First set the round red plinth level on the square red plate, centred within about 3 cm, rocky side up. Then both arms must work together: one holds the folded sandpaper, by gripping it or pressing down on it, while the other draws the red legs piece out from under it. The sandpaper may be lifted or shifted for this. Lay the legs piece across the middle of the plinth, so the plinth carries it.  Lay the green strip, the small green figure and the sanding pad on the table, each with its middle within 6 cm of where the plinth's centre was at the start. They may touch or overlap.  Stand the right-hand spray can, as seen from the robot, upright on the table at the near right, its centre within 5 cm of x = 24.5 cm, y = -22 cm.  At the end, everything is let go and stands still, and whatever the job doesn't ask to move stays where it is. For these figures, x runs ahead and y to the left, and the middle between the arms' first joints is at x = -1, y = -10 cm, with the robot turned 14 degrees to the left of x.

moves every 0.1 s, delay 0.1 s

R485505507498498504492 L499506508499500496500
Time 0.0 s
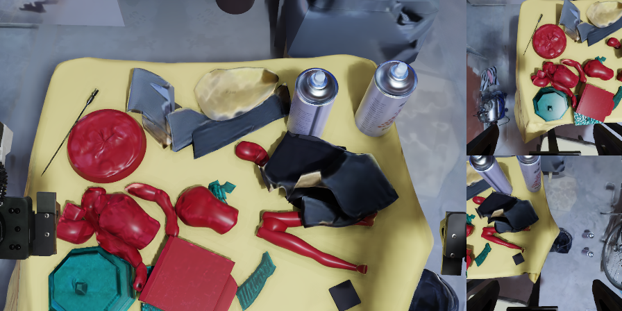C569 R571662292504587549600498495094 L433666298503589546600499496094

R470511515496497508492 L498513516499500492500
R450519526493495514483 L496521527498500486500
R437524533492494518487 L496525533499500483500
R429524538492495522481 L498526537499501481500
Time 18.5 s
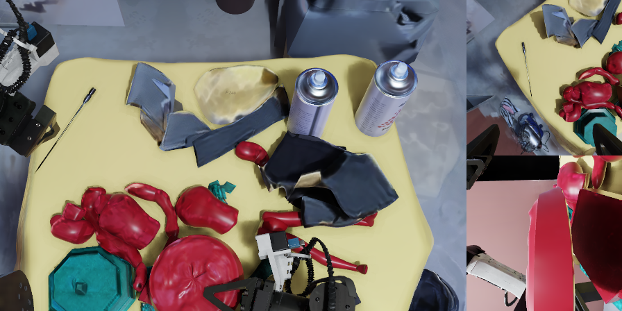C569 R489713281406515529514599493022 L426681338520593530580503440093

R502500504 L501508493495499499500
L502507493495499499500
L502507494495499499500
L502507494495499499500
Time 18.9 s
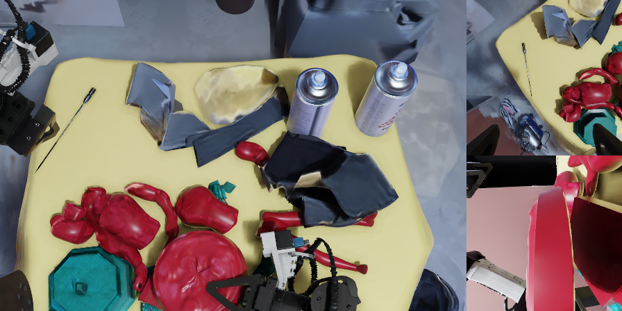C569 R489713282406515530514599493022 L426681338520593530580503440093

L502507494495500499500
L502507494495500499500
R493509498500499499490 L501507494495500499500
R487518498 L502507493495500499500
R484523497500500498490 L502507493495500499500
R483519497 L502506493496500499500
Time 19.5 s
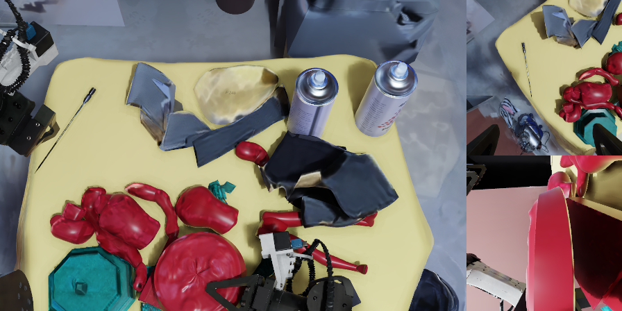C569 R488720281407520530517598489022 L426682338520593530580502440093

R487501500505500502507 L502505493496500499500
R491496502503500501500 L501504494496500499500
R494494501501500500517 L501500495
R494491501501500500516 L501500495
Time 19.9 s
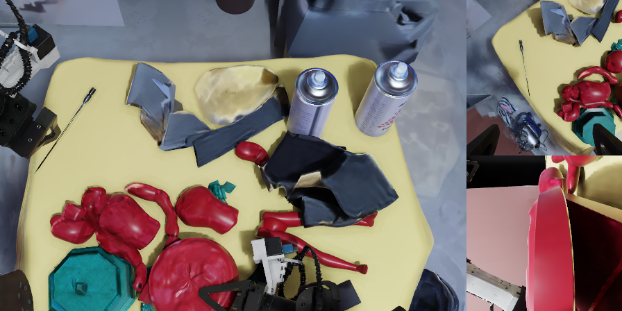C569 R486721282407518531516598492032 L426684338520594527580500440093

R500493498500499497515 L501498495
R506495496499499495505 L501496494
R512500494497499491507 L501497494
R517508491496498487505 L502499493
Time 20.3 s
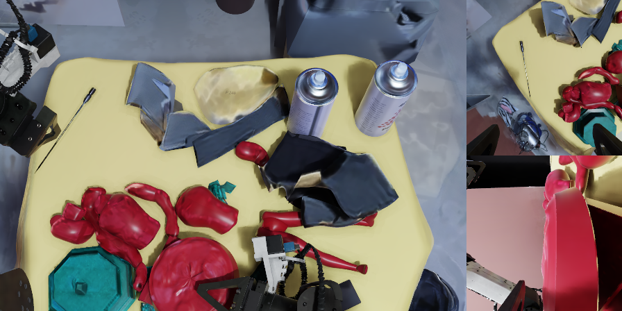C569 R487716282407518533517598494045 L426683338520594529580501440093

R521517488493498482508 L502501493497500499500
R522523484490497478506 L502501493497500499500
R522526480488496477507 L502501493497500499500
R521525481488496479500 L502501493497500499500
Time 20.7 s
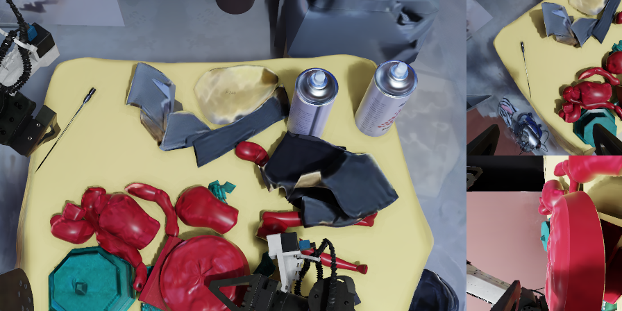C569 R493716281411530534529595492053 L426683338520594529580501440093

R517522484490496484500 L502501493497500499500
R514517486491496487500 L502501493497500499500
R511511487493496491500 L502501493497500499500
R509502489495496494500 L502501493497500499500
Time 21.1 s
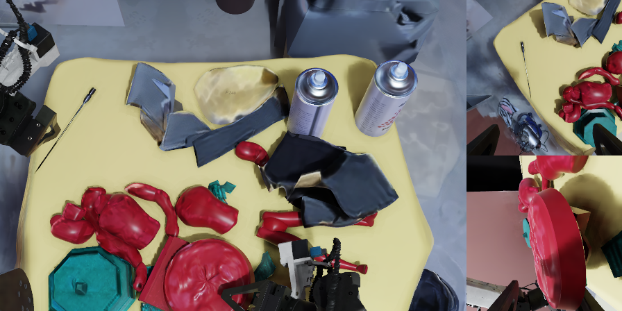C569 R498721279416543531540590485055 L426683338520594529580501440093

R508497490497495496500 L502501493497500499500
R507495489497495496500 L502501493497500499500
R506495489497495497500 L502501493497500499500
R504495488497494497500 L502501493497500499500
